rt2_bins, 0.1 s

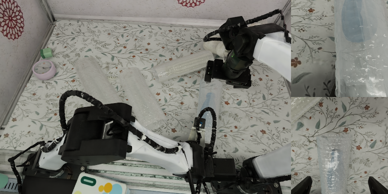R 295 -225 142, 20 -3 -98, -15 -99 0, 88. L 115 -148 25, 67 -19 -72, -17 -98 10, 3. Camera -121 3 692, 52 4 -85, 8 -100 0

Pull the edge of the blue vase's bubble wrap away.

0 128 128 128 128 128 128 12 128 128 129 114 131 128 255
